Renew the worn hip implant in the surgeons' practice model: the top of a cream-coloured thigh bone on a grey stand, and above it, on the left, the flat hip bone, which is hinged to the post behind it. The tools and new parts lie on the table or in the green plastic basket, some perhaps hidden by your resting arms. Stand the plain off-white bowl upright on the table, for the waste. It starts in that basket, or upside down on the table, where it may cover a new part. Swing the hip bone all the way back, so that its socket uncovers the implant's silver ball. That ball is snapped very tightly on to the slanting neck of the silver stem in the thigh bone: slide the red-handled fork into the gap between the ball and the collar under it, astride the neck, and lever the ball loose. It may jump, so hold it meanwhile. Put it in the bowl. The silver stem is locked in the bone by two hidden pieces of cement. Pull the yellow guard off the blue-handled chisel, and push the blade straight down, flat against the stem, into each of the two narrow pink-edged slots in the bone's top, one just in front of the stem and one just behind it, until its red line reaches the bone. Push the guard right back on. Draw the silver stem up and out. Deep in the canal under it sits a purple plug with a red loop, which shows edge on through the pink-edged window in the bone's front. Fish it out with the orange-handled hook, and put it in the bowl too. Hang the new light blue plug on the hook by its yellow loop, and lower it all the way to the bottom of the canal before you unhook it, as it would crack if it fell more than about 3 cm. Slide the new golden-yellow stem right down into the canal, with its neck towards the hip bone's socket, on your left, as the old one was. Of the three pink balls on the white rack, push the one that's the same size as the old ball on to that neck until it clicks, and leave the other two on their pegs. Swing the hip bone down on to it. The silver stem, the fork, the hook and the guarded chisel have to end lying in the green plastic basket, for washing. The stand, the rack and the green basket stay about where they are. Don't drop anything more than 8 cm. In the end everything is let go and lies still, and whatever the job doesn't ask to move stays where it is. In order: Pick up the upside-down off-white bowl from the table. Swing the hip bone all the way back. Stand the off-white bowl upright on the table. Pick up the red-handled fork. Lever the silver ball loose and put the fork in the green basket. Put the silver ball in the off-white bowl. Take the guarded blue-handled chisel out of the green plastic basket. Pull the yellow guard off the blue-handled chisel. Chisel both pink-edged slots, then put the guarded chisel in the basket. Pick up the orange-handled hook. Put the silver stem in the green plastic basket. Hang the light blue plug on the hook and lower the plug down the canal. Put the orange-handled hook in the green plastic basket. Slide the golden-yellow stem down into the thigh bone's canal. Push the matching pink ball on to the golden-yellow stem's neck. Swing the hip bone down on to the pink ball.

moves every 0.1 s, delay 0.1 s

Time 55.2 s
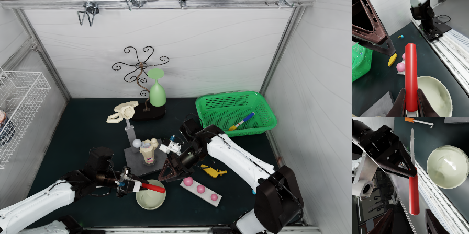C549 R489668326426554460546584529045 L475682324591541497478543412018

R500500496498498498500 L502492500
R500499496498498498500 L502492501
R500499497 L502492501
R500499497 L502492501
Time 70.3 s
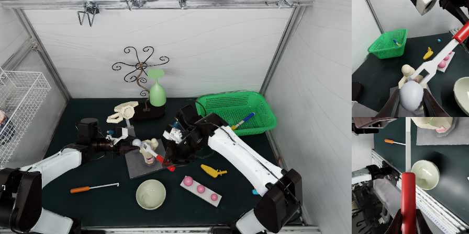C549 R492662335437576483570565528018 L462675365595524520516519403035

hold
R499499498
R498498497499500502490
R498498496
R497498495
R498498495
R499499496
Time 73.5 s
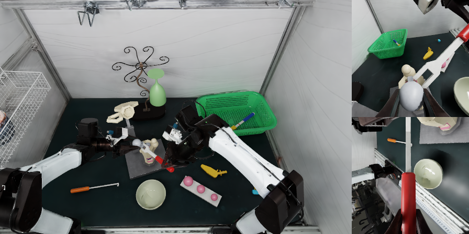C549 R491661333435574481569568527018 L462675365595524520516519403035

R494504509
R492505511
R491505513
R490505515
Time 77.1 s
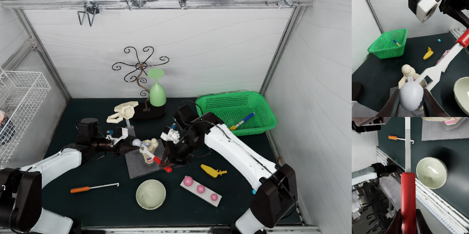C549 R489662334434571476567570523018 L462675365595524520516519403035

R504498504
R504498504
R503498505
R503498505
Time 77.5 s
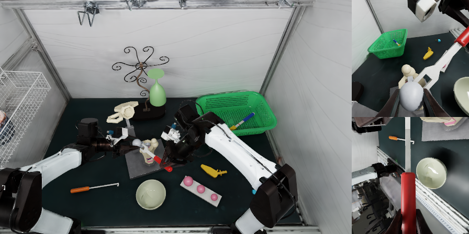C549 R490662334434571476567571523018 L462675365595524520516519403035

R502498506
R502498506
R501498507
R500499508
R499499510
R498500511
R497500512
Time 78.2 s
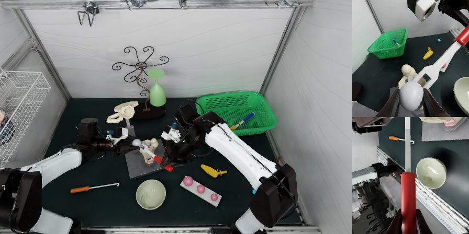C549 R490662335434571476567571523018 L462675365595524520516519403035

R497501512
R497501511
R497502511
R497502510
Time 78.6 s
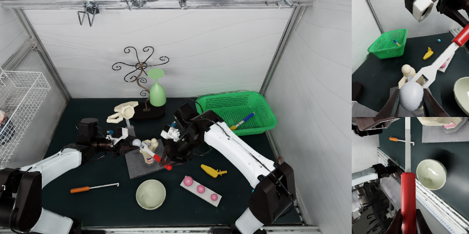C549 R489662336434571476567571523018 L462675365595524520516518403035

R497502510
R498502509
R498502509
R498502508
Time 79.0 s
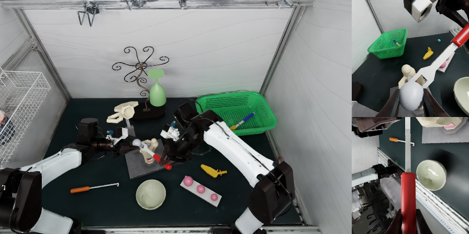C549 R489662336434571476567571523018 L462675365595524520516518403035

R498502508
R499502507
R500501505
R501500504
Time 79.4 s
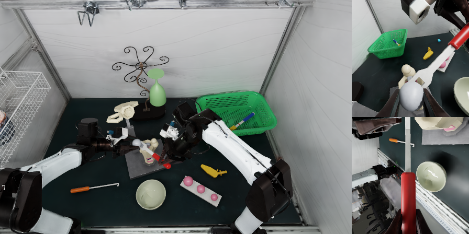C549 R488663337434571475567571523018 L462675365595524520516518403035

R501500503
R501500502
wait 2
R500500503501501501490
R499501505
R497502506502501502490
R496503508502502502490
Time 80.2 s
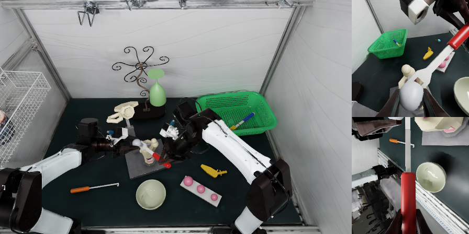C549 R488662338433570475566571523018 L462675365595524520516518403035

R494505508
R493506508502501501490
R493506508
R493506506
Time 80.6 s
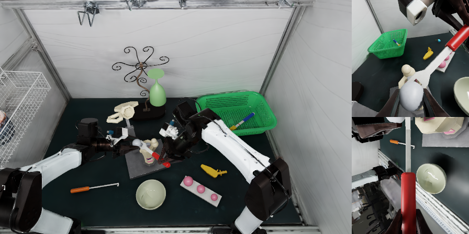C549 R487663339433570476566571524018 L462675365595524520516518403035

R495504504
R496503503
R497503502
R497503502
R497503502
R497503502
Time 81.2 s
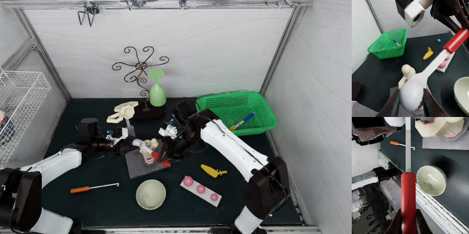C549 R487664340433570476566571523018 L462675365595524520516518403035

R498503502
R499502501
hold
hold
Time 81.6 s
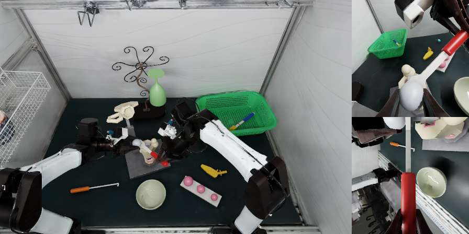C549 R486664340432570477566571524018 L462675365595524520516518403035

hold
hold
R502500501501499502490
R502500502503497504490
R504502503505495507490
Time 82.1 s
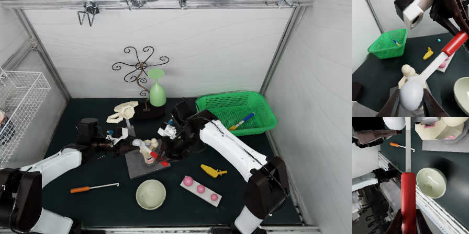C549 R486665340432570477565572524018 L462675365595524520516518403035

R506503503507493509490
R508505503508492510490
R508505503508491510490
R509506504508491510490
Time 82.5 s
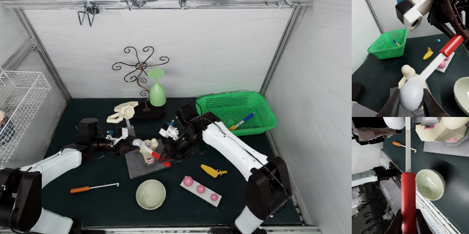C549 R488667341429566476559575529018 L462674365595524520516519403035

R509507505508491510490
R509509506509490510490 L497501501
R510511506510490510490 L496500501
R511513507511489510490 L496500501
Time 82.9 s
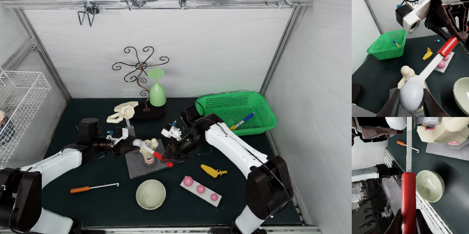C549 R490668342424560474551579533018 L462674365595524520515519403035

R512516508512488510490 L497499500
R511515507512489507490 L497500500
R511516508513489507490 L496499500
R510516508513489506490 L496499499
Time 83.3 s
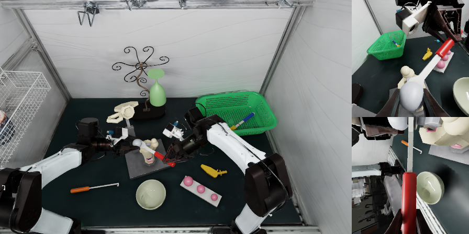C549 R491670343421555472544582538018 L462674365595524519515519403035

R509514507510491506490 L496500499
R508512507508493504490 L496499499
R508512507507495503490 L495498499
R507510506505496502490 L495497500
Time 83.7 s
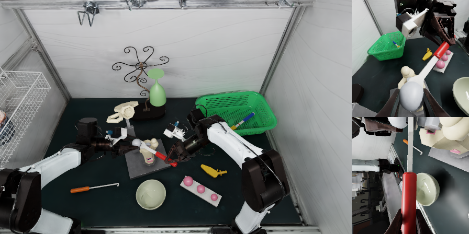C549 R493672344420552470537581545018 L462673365595523519515520403035

R506509505504497501490 L494496500
R506508505504498500490 L495497500
R505508505503498500490 L495497500
R505507504503499500490 L495497500
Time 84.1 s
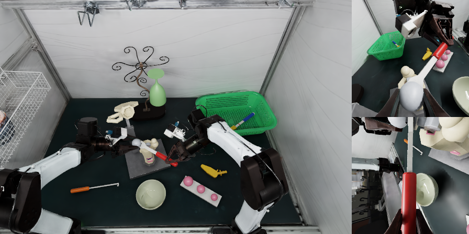C549 R493673345420552470535581547018 L462673365595524519514520403035

R505507504503499500490 L495497500
R505506504503499499490 L495497500
R504504502 L496497500
R502502498498501498490
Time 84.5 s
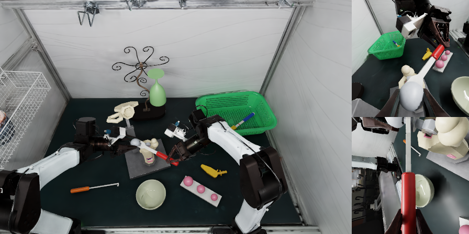C549 R494675346420552471532579553018 L460673365595524519515518403035

R502500498496502498490
R501500497495502498490
R501500497496502498490
R501500498496502498490
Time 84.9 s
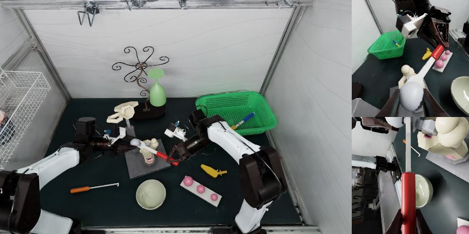C549 R494675346420552471532579553018 L460673365595524519515518403035

R501500498496502498490
R501500498497501499490
hold
hold
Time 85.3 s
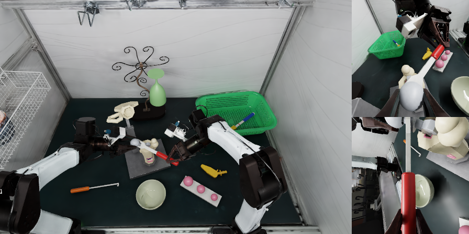C549 R494675346420552470532580551018 L460673365595525520515518403035

hold
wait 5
L497500497499500500490
L494499494498500501490
R500500499497502497490 L487501491497499505490
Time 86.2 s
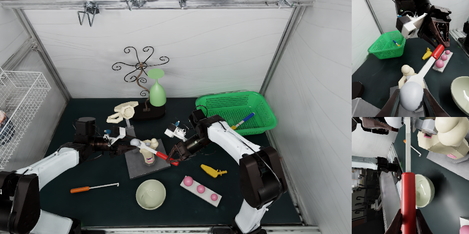C549 R494674346419551470532580550018 L460672364595525520515519403035

R499500498496504495490 L481503490496498508490
R497497496494507491490 L477511489496495514490
R496495494492509488490 L477516490497494519490
R499492488494508488490 L481517488498495523490
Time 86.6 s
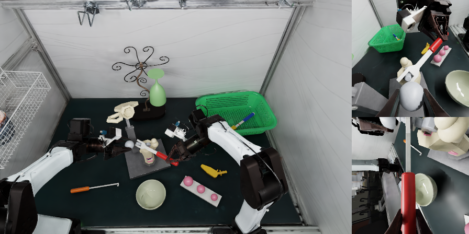C549 R493673345420553471538582544018 L453674361591536523518516403035

R503491482495506489490 L485518487498496525490
R515492475497504491490 L492519483496497526490
R525492469497502493490 L497520480495498526490
R522495473498500496490 L501515484496500520490
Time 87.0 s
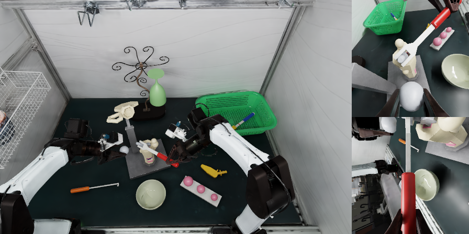C549 R496669340424559474547579540018 L450678356578558524518516403035

R528493475498503495490 L504514484496500519490
R530491477499506494490 L507513484496500519490
R521484481502503499490 L509510486497500516490
R521479487504507497490 L512509484496499516490
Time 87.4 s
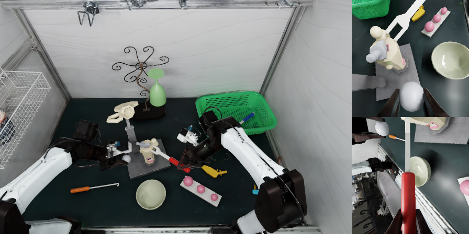C549 R508668335430568479561573530018 L453682349566573517510514401035

R519474497506510498490 L514510483496498518490
R520470509509514497490 L520511478495499521490
R519466518511515497490 L521512477494498523490
R516468528512516497490 L520516478494496524490
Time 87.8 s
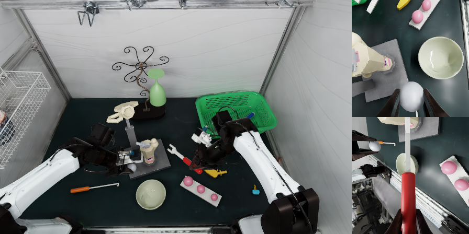C549 R517665336435575489573566520018 L459684342554583512504511401035

R514474533511516496490 L518520478493495526490
R513480538510516496490 L516521478494493526490
R511483542509516496490 L516519479495492525490
R503487534508510499490 L509513488497492518490
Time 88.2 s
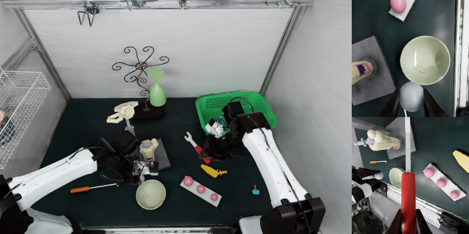C549 R525661344444583506583556504018 L467689332532595504499504400035

R501490538508509499490 L511514492498493514490
R501490544509510498490 L516517492499495513490
R498487541511507500490 L516515495500496510490
R498490545511507499490 L516523494500498507490
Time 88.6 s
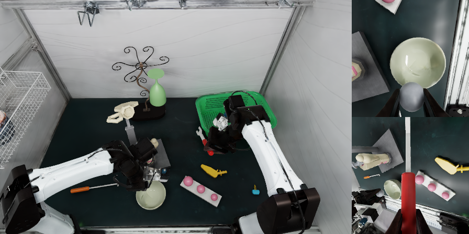C549 R530662352454588512587547488018 L471693328517599502501501400035

R498492547511508499490 L512528498500498505490
R495490544511505500490 L511526500500498503490
R496493548511506499490 L508534498
R497494550510508498490 L504538498
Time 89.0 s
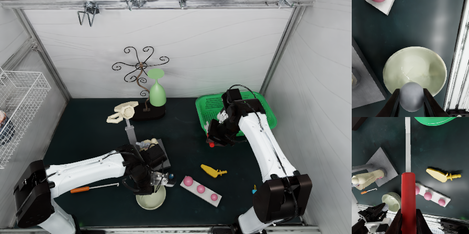C549 R534664363464592517589539475018 L474699327512599501501500400035

R497494549511507499490 L504536499
R499497552511508498490 L506532500
R501498552511510497490 L508526501
R499495549511508497490 L507522501
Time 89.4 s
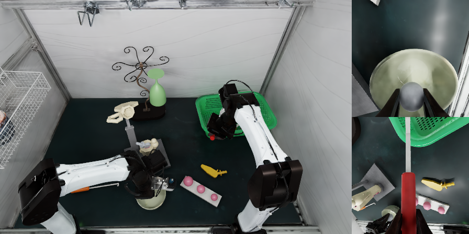C549 R537668372474594520588532464018 L474706327511599500501500400035

R500497551511509497490 L505519500501499501490
R501498552511510496490 L503517499
R499498549511508497490 L502515498
R500501551511509496490 L500514497
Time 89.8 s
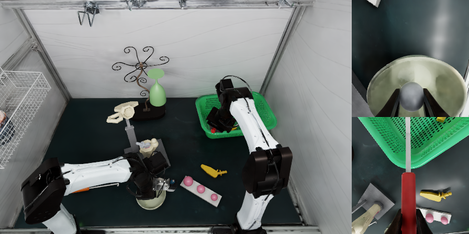C549 R541672385488596523583523449018 L475709327512599501501501400035

R501502552511509496490 L500513497499500503490
R501503554511509496490 L499512497
R502505555511509496490 L500511497
R504507554511510496490 L500510498
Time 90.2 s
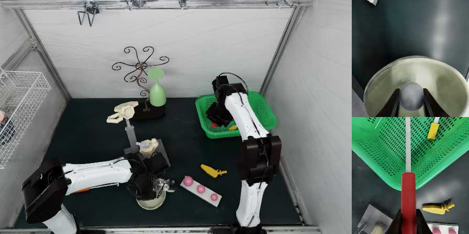C549 R545676394498597525578517439018 L475710327511599501501501400035

R504506552511509496490 L500508498
R505508552511509496490 L500505499
R506509553511509496490 L500503499
R505510551511509496490
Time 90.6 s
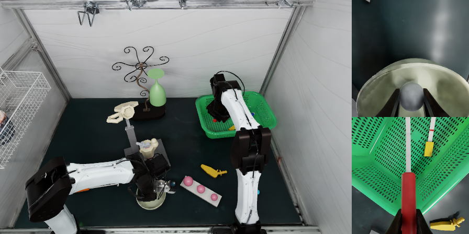C549 R550683408511596526568512427018 L475712326510599500501500400035

R507512549512509497490
R509513547512509497490
R509511546513509497490
R509514547515508497490
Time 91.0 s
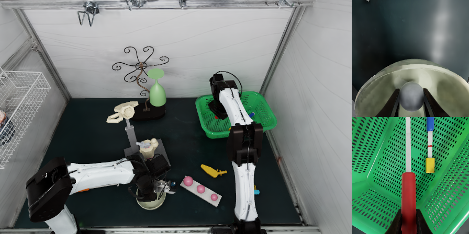C549 R557690418521594527557511419018 L475712326510600500501500400035

R508518544515507498490
R503515539514504499490
R499521533512501500490
R495523528510499501490
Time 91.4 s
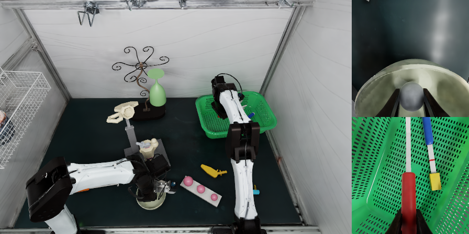C549 R562696424527591530549513414018 L475712326510600500501500400035

R492524524509497501490
R490518523509496501490
R489516522509495501490
R488513522509495501490
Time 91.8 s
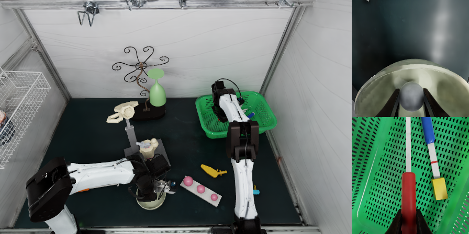C549 R564704425529591529546513412018 L475712326510600500501500400035

R487511521508495502490
R487509520508494502490
R487508519507494502490
R487509517506494502490
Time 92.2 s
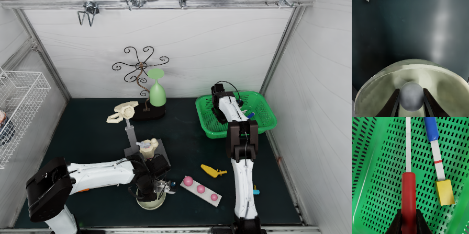C549 R564709425530591530546515412018 L475712326510600500501500400035

R486507517506494502490
R486509515506494502490
R486509514505494501490
R485507514504493502490
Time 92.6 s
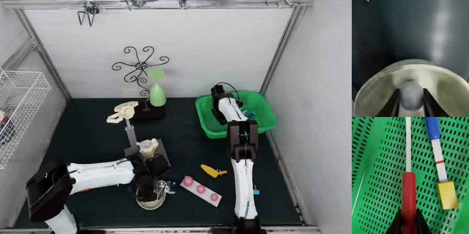C549 R564710426531590531545515412018 L475712326510600500501500400035

R484505512504493503490
R483505512504493503490
R483505512504493503490
R483504512503493504490
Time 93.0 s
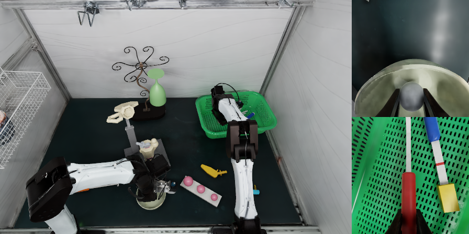C549 R565710426532589532545516412018 L475712326510600500501500400035

R484504511503493504490
R486504509502494503490
R488504507501495503490
R491504503500496502490
